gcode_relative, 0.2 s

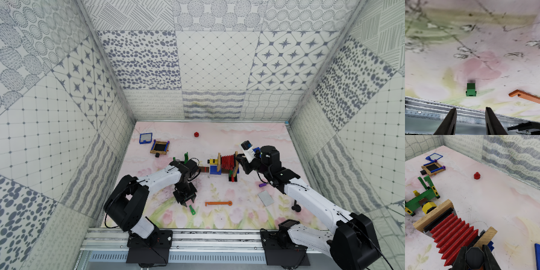R 328 -113 197, 64 58 -51, 67 -74 0, 17. L 151 134 54, -30 -19 -93, 53 -85 0, 34. Camera -95 65 906, 62 1 -78, 1 -100 0

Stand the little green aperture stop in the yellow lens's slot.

T1 G91 G1 X0.0 Y0.0 Z0.0 A0.0 B0.0 C0.0 S0.0
T2 G91 G1 X0.5 Y-0.6 Z-1.5 A-0.1 B-0.3 C-0.1 S33.5
